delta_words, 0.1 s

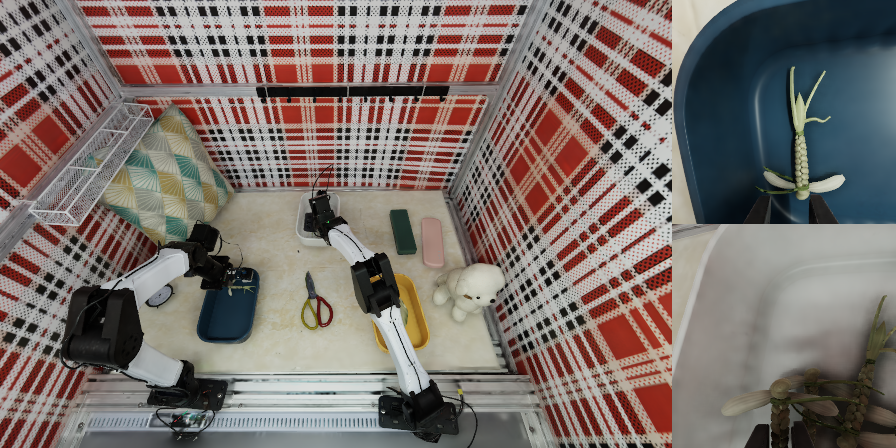R -92 853 667, -34 69 64, 93 33 13, 10. L -343 832 410, 19 97 17, -8 19 -98, 18. Camera 892, 0 79 61, 100 0 0

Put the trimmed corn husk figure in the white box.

R left 10 down 12 away 3 tipaway 1 close 1 L down 1 near 3 tipnear 1 close 1
